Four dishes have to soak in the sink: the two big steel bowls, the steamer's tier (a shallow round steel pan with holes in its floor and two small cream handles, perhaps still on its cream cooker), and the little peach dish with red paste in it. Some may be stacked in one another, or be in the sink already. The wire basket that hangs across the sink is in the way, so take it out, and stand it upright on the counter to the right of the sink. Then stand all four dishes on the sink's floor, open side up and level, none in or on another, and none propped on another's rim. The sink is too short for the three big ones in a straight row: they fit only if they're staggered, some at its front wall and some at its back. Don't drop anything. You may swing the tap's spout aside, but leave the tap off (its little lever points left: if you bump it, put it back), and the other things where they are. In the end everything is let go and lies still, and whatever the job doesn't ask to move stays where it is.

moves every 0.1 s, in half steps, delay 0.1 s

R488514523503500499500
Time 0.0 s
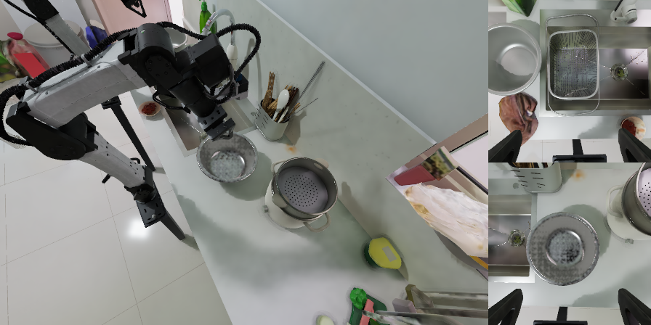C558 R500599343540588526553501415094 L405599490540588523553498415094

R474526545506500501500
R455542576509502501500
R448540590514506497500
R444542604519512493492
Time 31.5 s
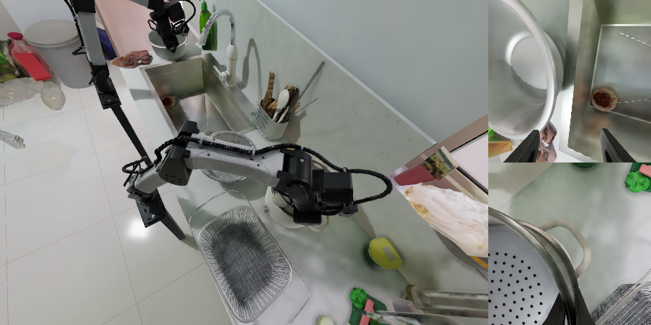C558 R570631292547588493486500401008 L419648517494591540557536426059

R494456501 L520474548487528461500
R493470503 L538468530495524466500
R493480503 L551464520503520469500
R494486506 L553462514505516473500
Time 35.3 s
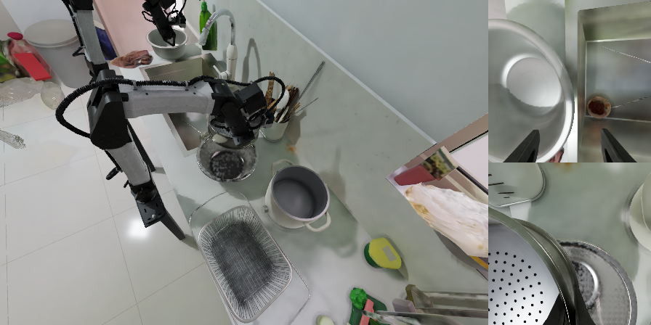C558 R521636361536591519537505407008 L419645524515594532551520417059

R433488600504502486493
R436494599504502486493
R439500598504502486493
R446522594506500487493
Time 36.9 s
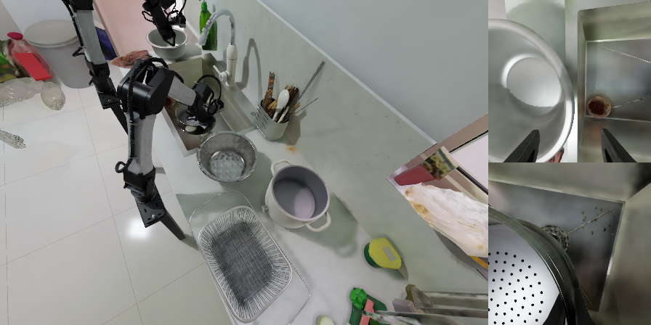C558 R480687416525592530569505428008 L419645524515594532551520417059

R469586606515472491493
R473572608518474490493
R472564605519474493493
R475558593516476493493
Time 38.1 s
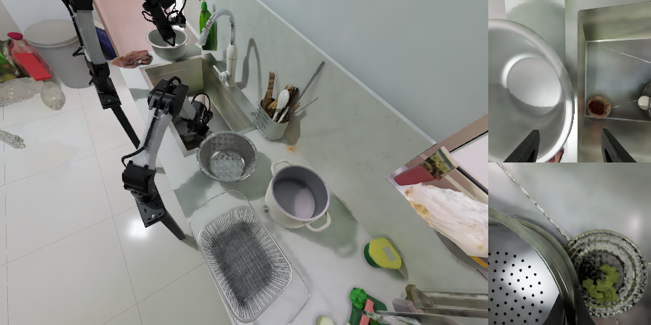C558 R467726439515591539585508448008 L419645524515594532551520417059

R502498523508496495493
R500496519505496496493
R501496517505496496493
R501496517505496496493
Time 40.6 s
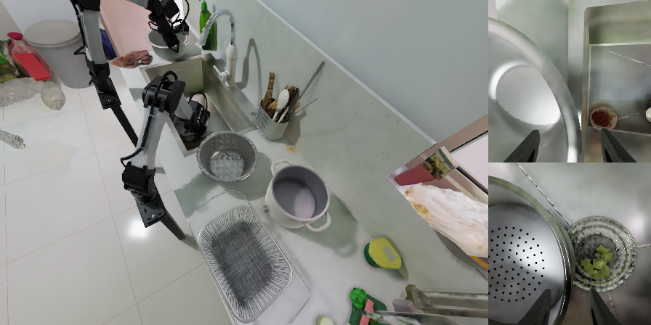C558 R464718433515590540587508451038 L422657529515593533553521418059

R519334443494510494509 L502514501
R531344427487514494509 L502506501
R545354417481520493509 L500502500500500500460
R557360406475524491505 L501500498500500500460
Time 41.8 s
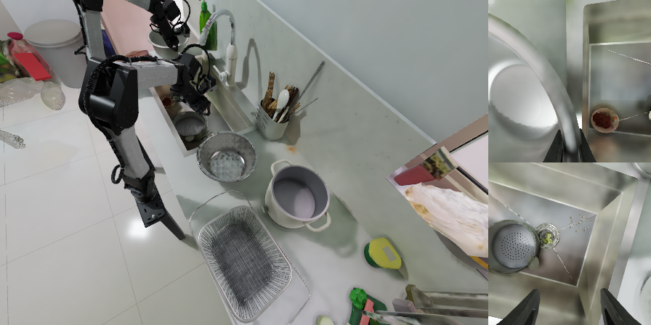C558 R477648405536589527572492431060 L422659530515593532551521417012

R539476357479538480500 L500434500
R540508367477536483500 L502428504
R536518393481530486500 L508434510508498495490
R534514411485526486500 L509440515510498495490
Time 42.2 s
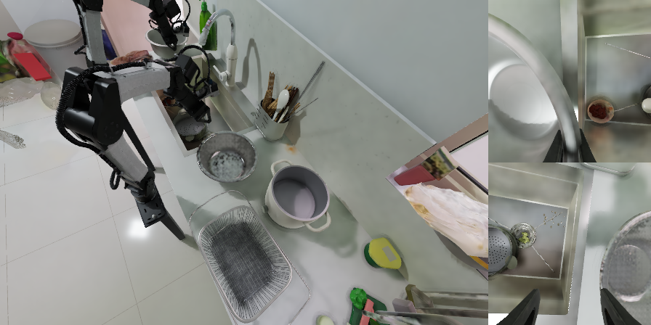C558 R482644388546588516560483422060 L421657527512595527551518416012

R525500438491520488500 L509446515511498493490
R519490458497514489500 L511448516511498493490
R515484472499510490500 L512448519512498491490
R513486475498510492500 L512448519514498492490
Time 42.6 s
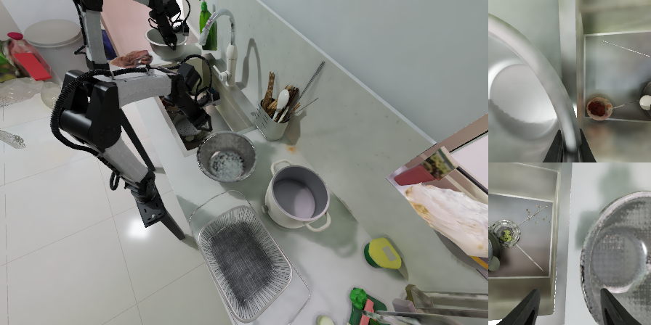C558 R483647382548587509555478419060 L420656527511596526550517415012

R515486476498508492500 L512452519514498492490
R514486478500508493500 L506460513510498495490
R511488479499508494500 L502468508509498496490
R507494485498506496500 L499474506508498498490
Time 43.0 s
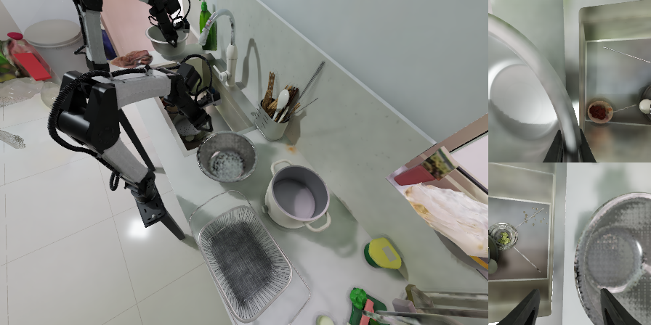C558 R485645381551586508552477418060 L422652529514595529551518416012

R502500489 L497484505506498499490
R500504493 L497494505
R499504494
R498504496
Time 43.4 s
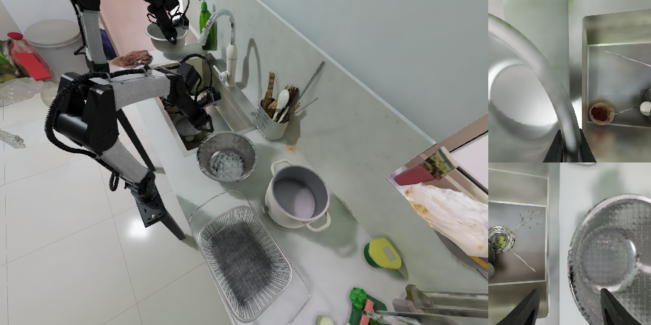C558 R485644379553585507550476417060 L422649529515594531551520416012

R498504499 L500504500
L500504500
hold
hold
L500504500
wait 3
L515504472
L530506444
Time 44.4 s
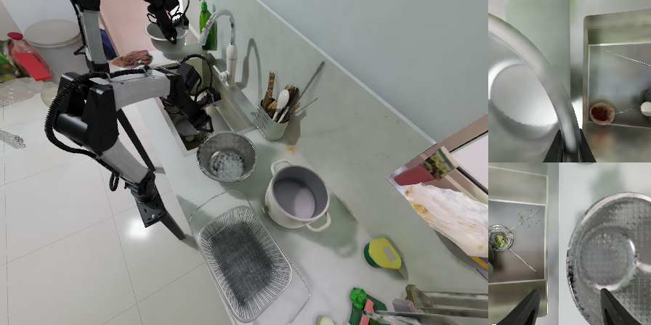C558 R485645379552585506550475417060 L422649529515594532552520417012

L547508406
L556510372
L555514360
L547516360
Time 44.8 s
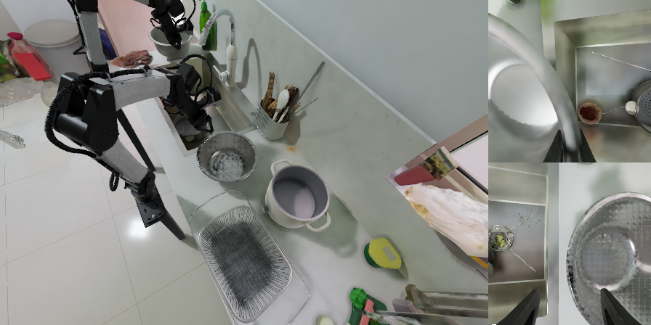C558 R485645379552585506550475417060 L431649515516594531549520415012

L537520365500490500490
L530526365499488502490
L530542373499488502490
L530556380500488504490
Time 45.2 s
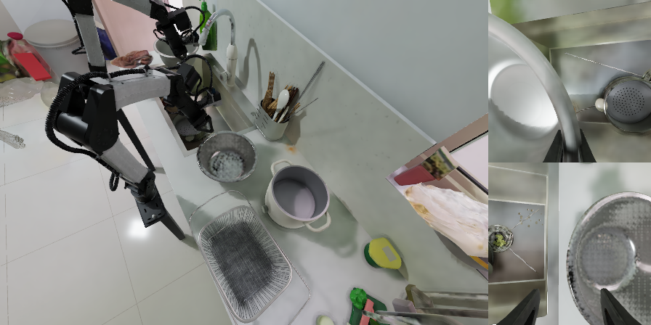C558 R485645379552585506550475417060 L442651492519593531548519414012

L529594412499488506490
L530632444500488507490
L522666483500488512490
L512676507501490513490
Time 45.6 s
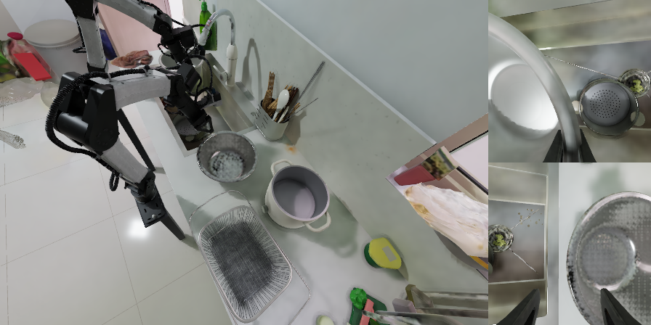C558 R485645379552585506550475417060 L451659476521593530549517415012

L511654521504492509490
L512634526504496505490
L508620529505496503490
L502618532504498505490
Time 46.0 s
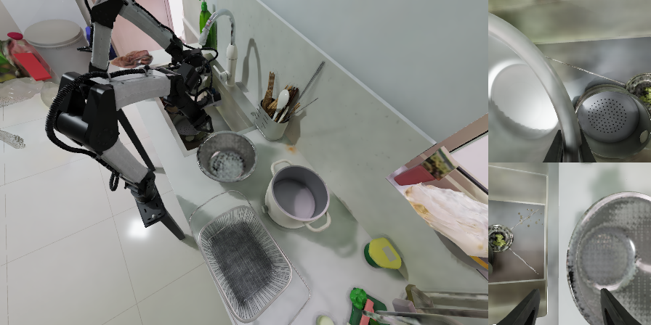C558 R485645379552585506550475417060 L456679477518594530551517416012

L494618529502498508490
L490618527503500511490
L491610525503500511490
L497602524502502508490
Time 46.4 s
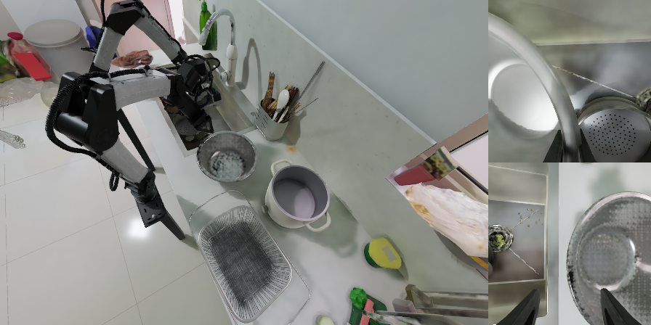C558 R485645379552585506550475417060 L458694481517594531553517417012

L502592523503504507490
L504588524504504505490
L497584520503504507490
L490582515502504508490
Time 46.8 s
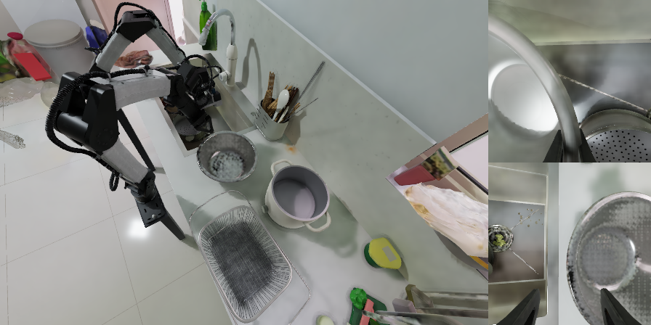C558 R485645379552585506550475417060 L460705483517593531554517418012

L482572510502504508490
L480564509502504508490
L479550508501504510490
L477542507501504510490
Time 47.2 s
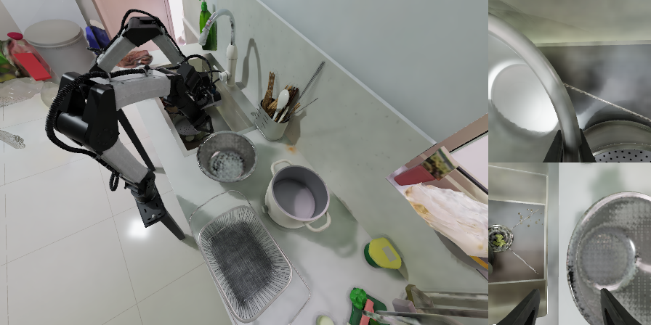C558 R485645379552585506550475417060 L462711484518593531554517418012

L474536507501504510490
L474534507501504510490
L474534507501504510490
L474534507501504510490
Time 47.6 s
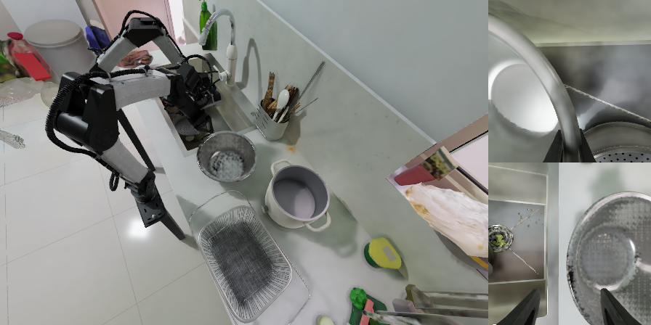C558 R485645379552585506550475417060 L462712484518593531554517418012

L475532506501504510490
L480522502502502508490
L485512498500502507490
L490504496
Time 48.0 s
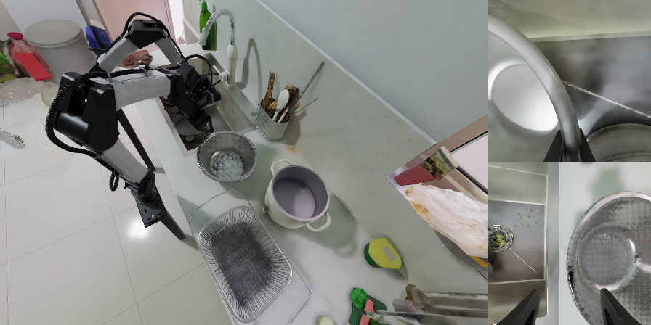C558 R485645379552585506550475417060 L460715485516594531552519417012

L492504497
L492504497
L492504497
L492504497
L493502496
L493502496
L493502496
L495502497
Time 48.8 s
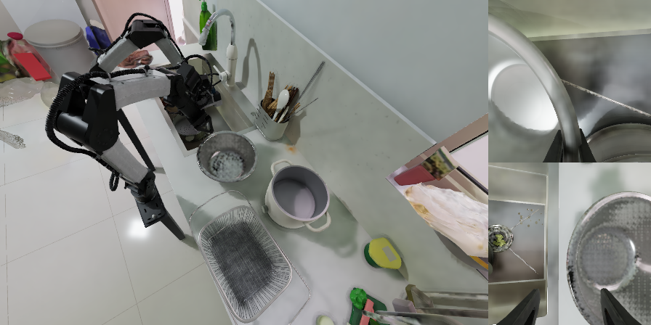C558 R485645379552585506550475417060 L459716485515594532552520417012

L497502498
hold
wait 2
R514524500 L500500500501500498532
R529548499 L501498498501500498532
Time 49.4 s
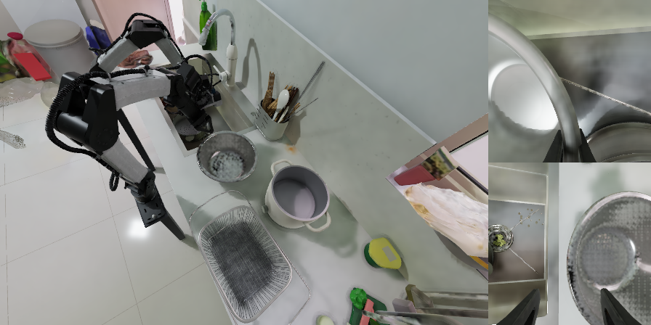C558 R485645379552585506550475417060 L459716485515594532552520417016

R538566500 L499498497498500499524
R541568507 L500500493
R535552515504494498500 L500500493
R532536520508492495500 L499498490
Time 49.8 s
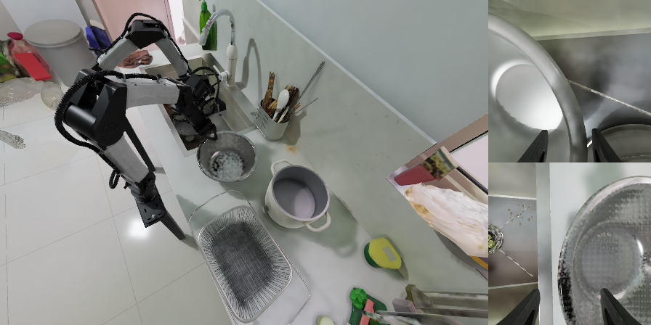C558 R490655377550586502548474416060 L459715486514593534552522417043

R523520517508492495500 L496472481
R515510514505494496500 L490444470
R507504511502494497500 L482400461
R505502508 L487358452497500493500
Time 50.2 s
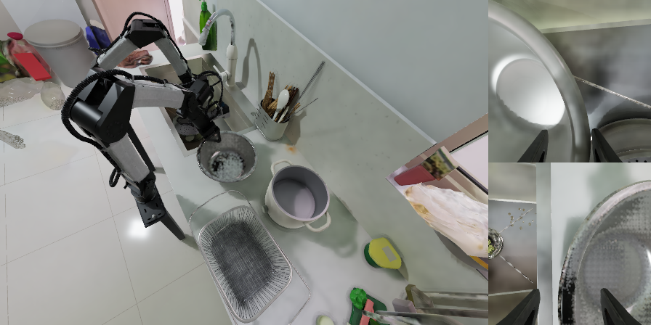C558 R493658378551586505549476416060 L456714485512594533551523417043

R503502507 L478328463496498488500
R503502507 L457326475496498488500
R504502505 L415346504494496491500
L393368520491498492500
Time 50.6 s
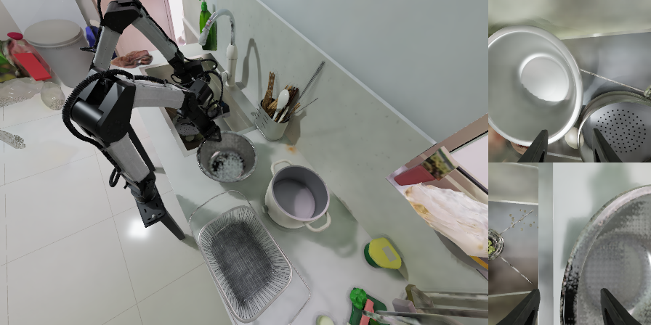C558 R493658379552585506550476417060 L452689480518593534551521416043

R500504500500500500460 L380380534489498491500
R499504497500500500460 L382382537487502490500
R499502497500500500460 L393380520486506484500
R499500497500500500479 L400380506486510482500
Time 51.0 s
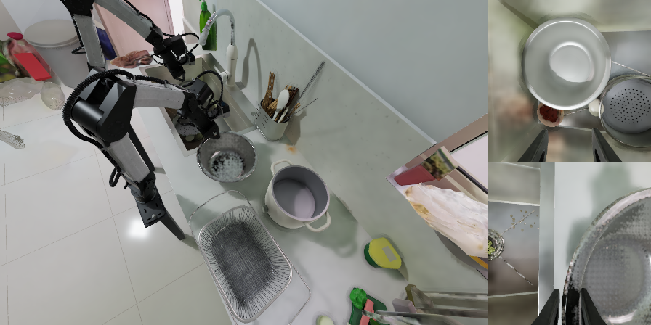C558 R493658380552585507551475417017 L434669488520592533556517419043

R498500499500500500487 L407394494484512481500
R498500499500502500487 L411406487483514485500
R498488499500502500487 L423426483482514487500
R498476499 L433438479483516489500
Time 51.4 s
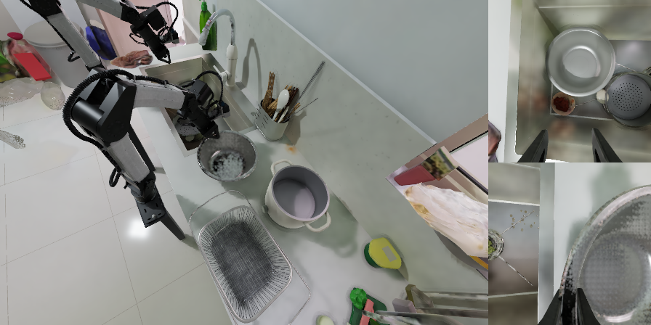C558 R493659380552585507551475418014 L419650492530590532558510419043

R498460499 L450450478485514490500
R498442499 L464454482487514490500
R502432501 L487462483491514488500
R504426500 L503466488494512487500
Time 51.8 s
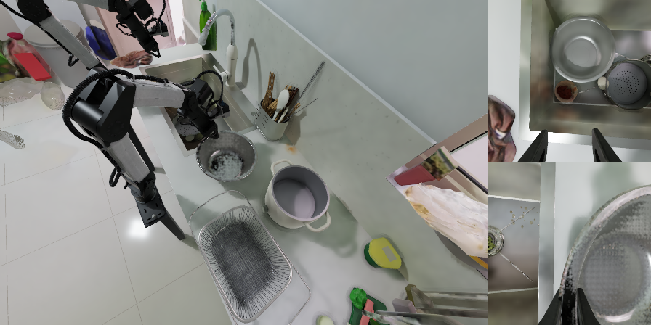C558 R493658379550587505552475418014 L409645491530592526557505418043

R507434500504502493490 L515466488498510485500
R507442500505502492490 L517466492500508486500
R507450500505502492490 L518466494501506484500
R509452501505502492490 L518466497501506484500
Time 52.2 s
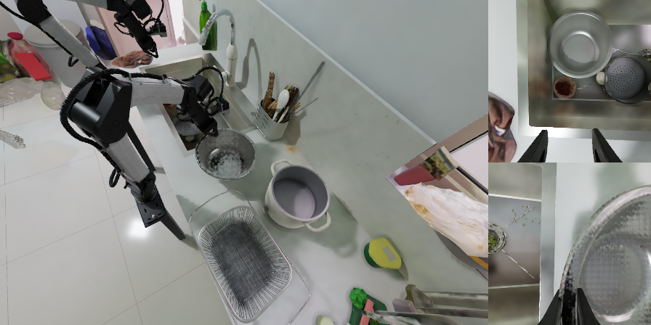C558 R492655379548587505553476419014 L408645490530593523555503416043

R511452502506502490490 L517470499501504487500
R512450503506504490490 L512480500501504491500
R512456503506504490490 L506494499
R511470502503502492490
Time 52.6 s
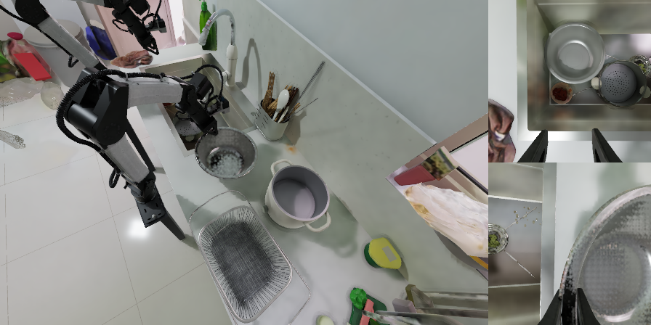C558 R492651380549587507553477418014 L410641490536590523553501415043

R508490495499502494490
R504500493
R503502495
R504502498
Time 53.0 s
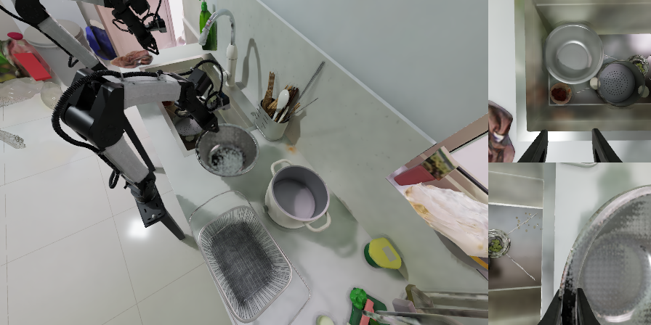C558 R493649380551586507552477418014 L410641490537590523552500415043

hold
hold
hold
hold
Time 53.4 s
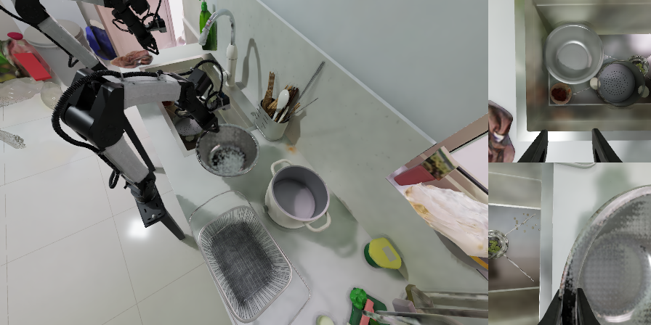C558 R493648379552585507551476418014 L410640490537590523552500415043

R486494527497500505490
R470484552495500508490
R452484588490502513490
R432498609486500515490
R423530608483502513490
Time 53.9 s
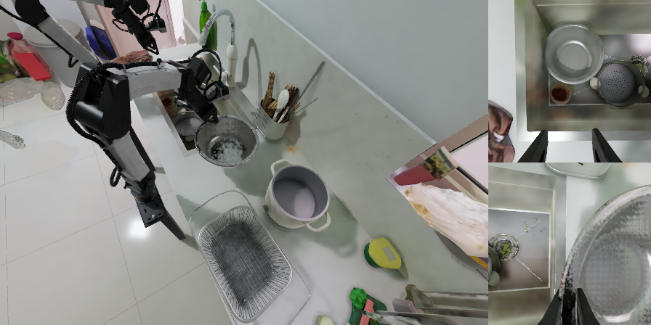C558 R490643390551586508552477418014 L410640490537590523552500415043

R421552597482506510490
R427566584482508506490
R435568582485508502490
R445564569488508500490
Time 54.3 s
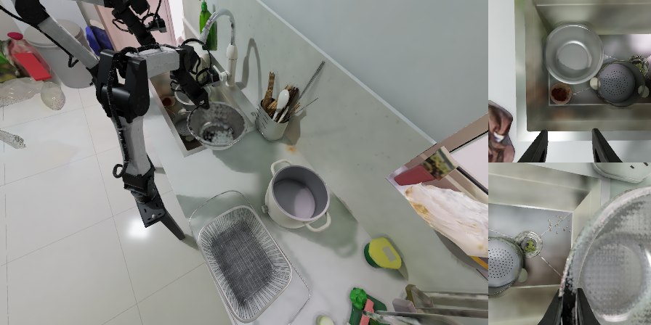C558 R479648411548588506554476419014 L410640490537590523552500415043

R453560560489506498490
R461552544488506500490
R466548535488504500490
R469548530488504500490
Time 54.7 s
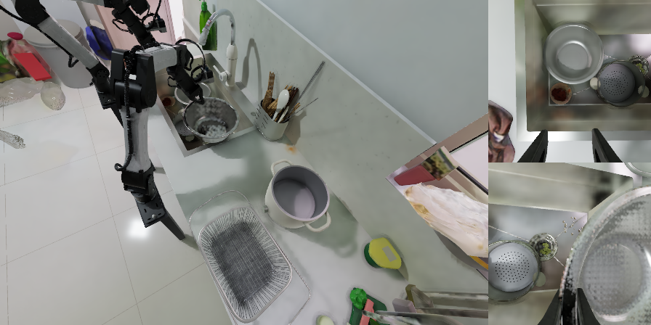C558 R472655425548587506552477418014 L410640490537590523552500415043

R469550528487502499490
R468556529487502499490
R468562529487502499490
R470578538487500499490
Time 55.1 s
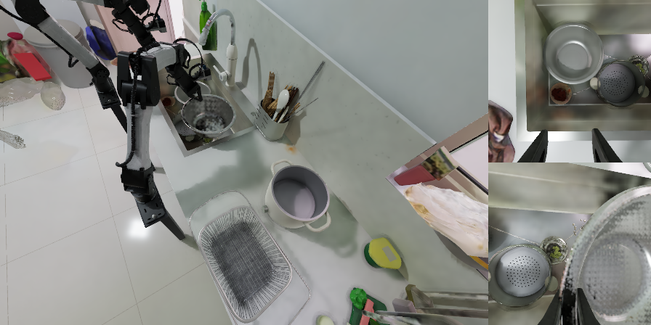C558 R469659433549587507551478417014 L410640490537590523552500415043

R473594547487500499490
R488618549487500499490
R501636543487500499490
R520644522487500499490
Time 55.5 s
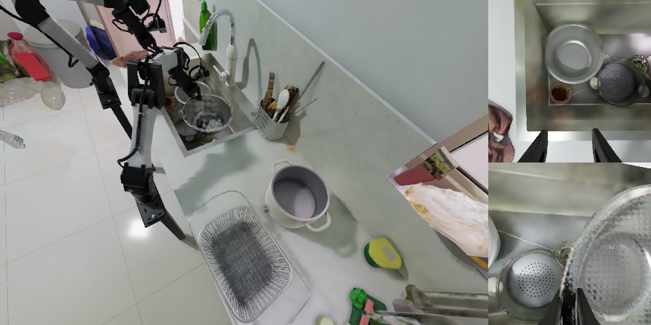C558 R466670445550586508551478417014 L410641489536590522552500415043

R533642511489500498490
R543630506494500499490
R556618509
R557608510498498496490
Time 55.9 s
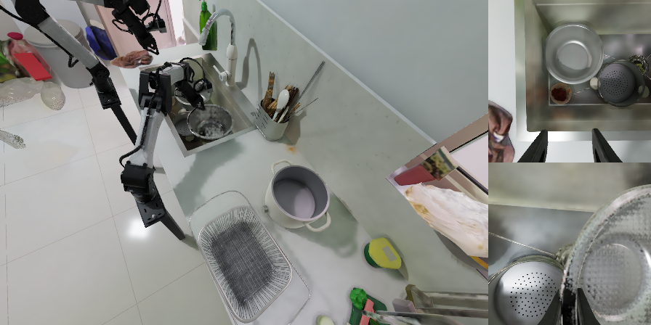C558 R470689448550586505550476417014 L410641490537590523552500415043

R549604512
R538598507498494496490
R528596504497494498490
R520588498494494499490
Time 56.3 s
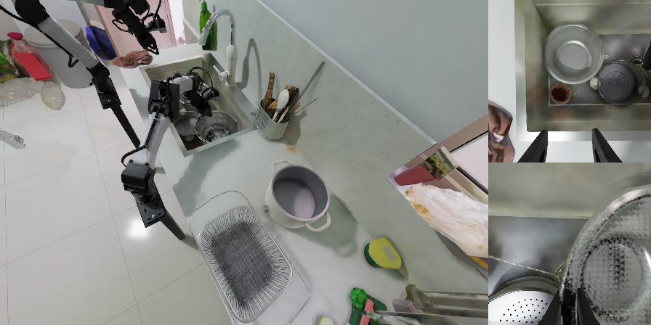C558 R478702450551585507549478415014 L410641490537590523552500415043

R517584496494494499490
R510574492493494500490
R505564489493496500490
R503548488493496500490
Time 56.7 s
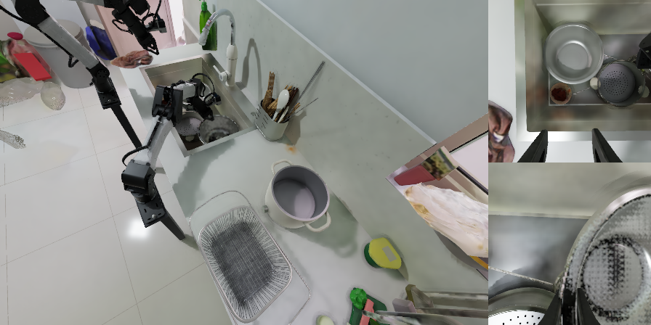C558 R480710451552585508549478416014 L410641490537590523552500415043

R502538489493496500490
R501534487493496500490
R502534485490496501490
R502534485490496501490
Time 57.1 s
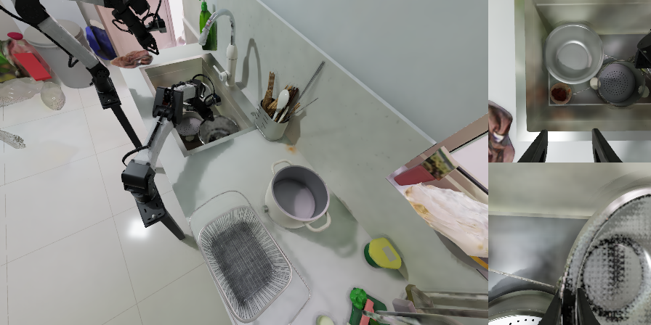C558 R480711452552585509549479416014 L410641490537590523552500415043

R502536482490496501490
R500534481490496501490
R501526484493498500490
R500518486494500501490
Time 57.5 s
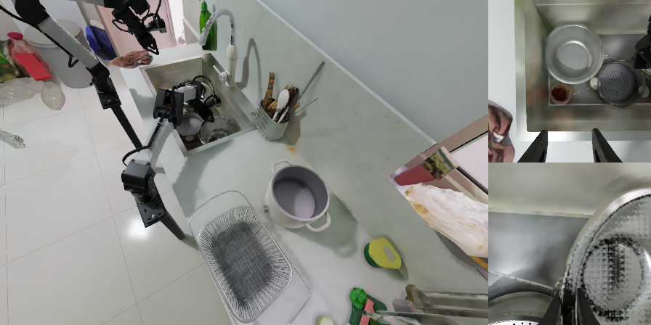C558 R480714451552585508550477417014 L410641490537590523552500415043

R499512490
R498510492
R499508494
R498504496
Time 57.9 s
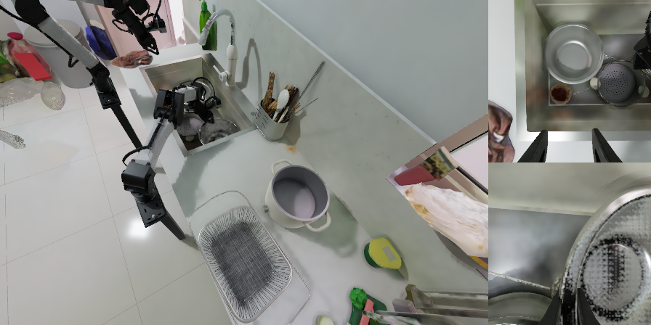C558 R480715450552585507551476417014 L410641490537590523552500415043

hold
hold
hold
hold
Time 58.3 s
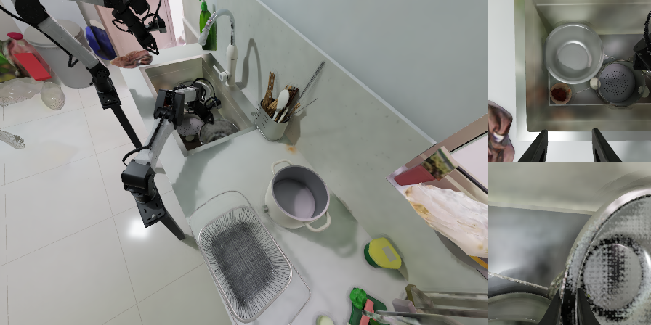C558 R480716450552585506551475418014 L410641490537590523552500415043

hold
R499498502502500501531
R499498502502500501531
R498496503502500501524
R497490508
R498488511
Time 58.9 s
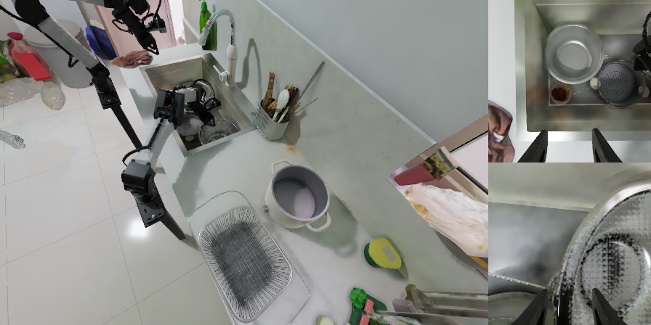C558 R480717448552585505551474418043 L410641490537590523552500415043

R496488510
R482464506
R467440503
R447398502
R433358513510500499500
R433324505513498501500
